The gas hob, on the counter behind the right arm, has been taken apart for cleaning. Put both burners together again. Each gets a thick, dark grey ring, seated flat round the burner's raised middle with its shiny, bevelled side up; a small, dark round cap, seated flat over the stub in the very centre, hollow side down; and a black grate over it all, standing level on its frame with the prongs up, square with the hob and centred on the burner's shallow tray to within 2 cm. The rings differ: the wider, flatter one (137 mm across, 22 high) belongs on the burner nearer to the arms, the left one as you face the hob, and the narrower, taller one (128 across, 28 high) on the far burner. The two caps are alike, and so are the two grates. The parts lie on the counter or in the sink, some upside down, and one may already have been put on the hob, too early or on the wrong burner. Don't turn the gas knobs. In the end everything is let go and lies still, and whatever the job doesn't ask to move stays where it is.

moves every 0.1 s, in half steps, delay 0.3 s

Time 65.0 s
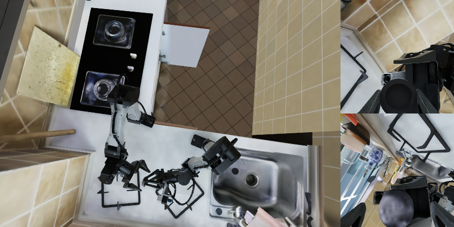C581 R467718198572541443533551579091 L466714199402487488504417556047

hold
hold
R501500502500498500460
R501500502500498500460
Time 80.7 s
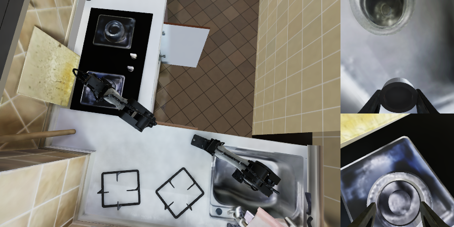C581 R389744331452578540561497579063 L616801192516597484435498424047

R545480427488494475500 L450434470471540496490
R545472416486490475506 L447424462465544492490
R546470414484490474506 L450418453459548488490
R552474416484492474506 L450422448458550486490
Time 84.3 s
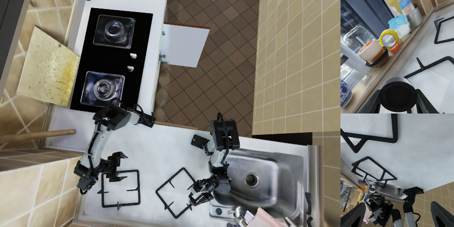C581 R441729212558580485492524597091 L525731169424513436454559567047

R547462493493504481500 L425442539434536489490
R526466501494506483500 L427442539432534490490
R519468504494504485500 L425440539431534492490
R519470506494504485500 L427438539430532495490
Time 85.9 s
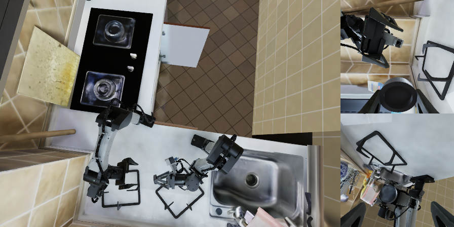C581 R455723206569570482494531595091 L477722199400502502502600500047

L476456509466506517490
L473458513468506517490
L476458509470506516490
L479454506472504517490
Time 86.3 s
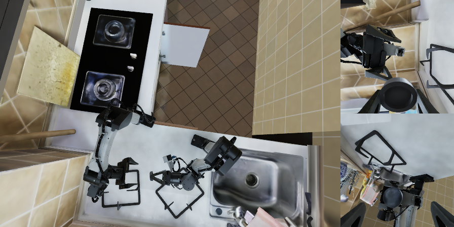C581 R455723206569570482494530595091 L473721202400501508500599487047

L478456504474504516490
L479458508476504516490
L479460508476504516490
L484460502480502514490
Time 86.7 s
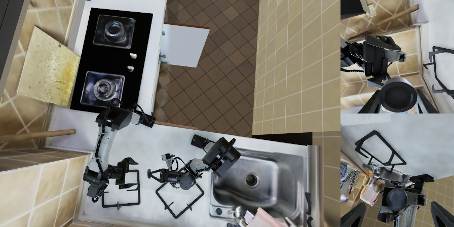C581 R455723206569570482494530595091 L470721205401501513498598478047

L486460497482500513490
L489460493484500515490
L489462493488500513490
L490464495488500513490
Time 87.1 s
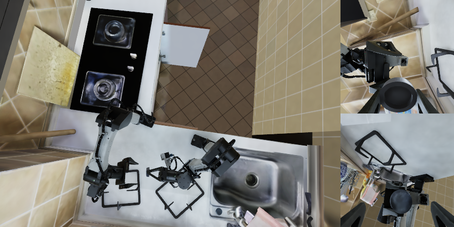C581 R455723206569570482494530595091 L468720207401501516497596474047

L492462495488500513490
L492466497490500512490
L497476497493498509490
L497486499496498506490
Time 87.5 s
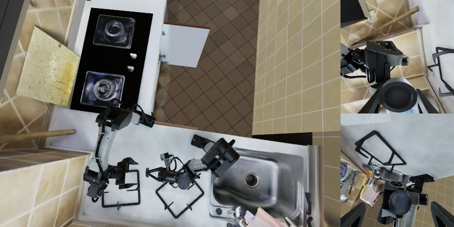C581 R455723206569570482494530595091 L468720207401500516496596473047

L500494500
hold
hold
hold
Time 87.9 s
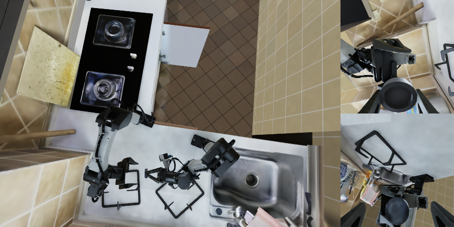C581 R455723206569570482494530595091 L467716207401496516491594468047

hold
R516494498
R532490499
R540486498
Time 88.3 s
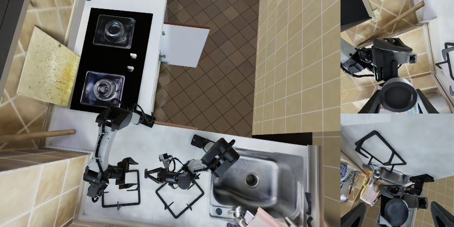C581 R455723206570570482494530595091 L467715207401496515491594467047

R535484495
R529480493493502503500
R525478493489504504500
R526478494487502505500
R525476493487502505500
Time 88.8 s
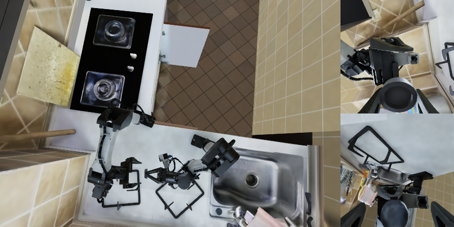C581 R459724207571570487493525596091 L467715207401496515491594467047

R522478490487502505500
R522480490489502504500
R522480491489502504500
R516480492489502504500
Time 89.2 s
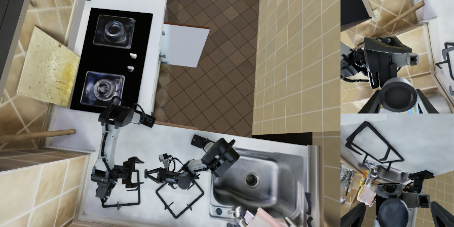C581 R463723208570570486494526596091 L467715207401496515491594467047

R510480492487502505500
R505482492487502505500
R505482492487502505500
R505482492487502505500
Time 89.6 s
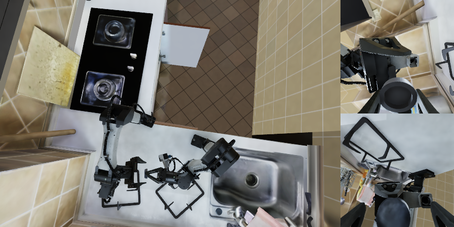C581 R465723208570570487494525597091 L467715207401496515491594467047

R505482490487500505500
R503484492488500502500
R502490493492500501500
R500496494
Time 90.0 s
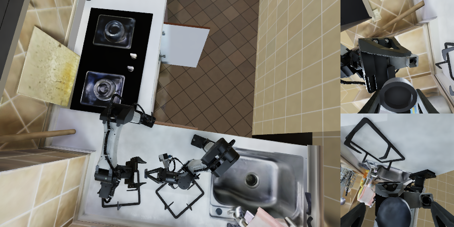C581 R466722208570570485494526596091 L467715207401496515491594468047

hold
hold
hold
hold
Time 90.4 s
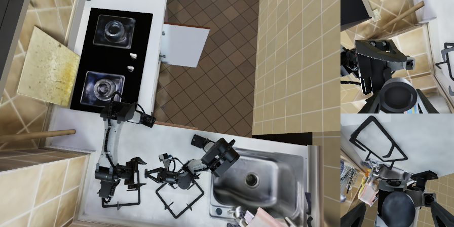C581 R466721207569570482494530595091 L467715207401496515491594468047

R501500502500500500460
R501500502500500500460
R501500502500500500460
R501500502500500500460
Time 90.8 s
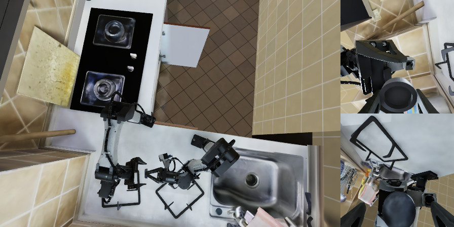C581 R466721207569570482494530595082 L467715207401496515491594468047

R500498500500500500460
R500500500500500500460
R500500500500500500460
hold
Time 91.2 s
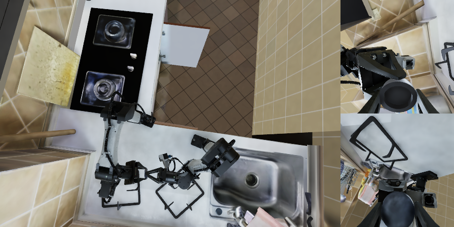C581 R466721207569570482494530595046 L467715206401496515491594468047

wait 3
L500500500499502498537
L500500500499502498537
L499500498499500498531
L499504498
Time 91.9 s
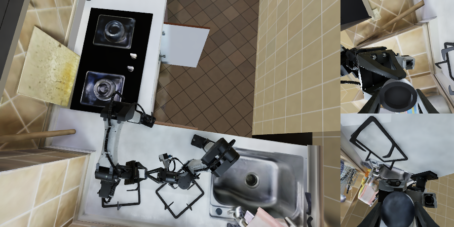C581 R466721207569570482494530595046 L467715207401496515491594468049

L497506497
L497504499
hold
hold
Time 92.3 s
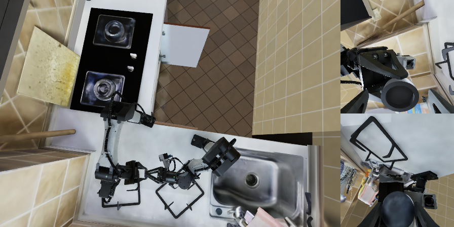C581 R466721207569570482494530595046 L467715207401496515491594468083

hold
hold
hold
hold
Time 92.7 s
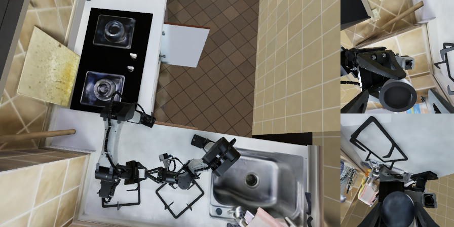C581 R466721207569570482494530595046 L467716207401497515492594468083

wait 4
R472496500 L528500494
R442492501 L558502489
R423494517503502501490 L579502483509494501500
R415496530508504503490 L590502483519488499500
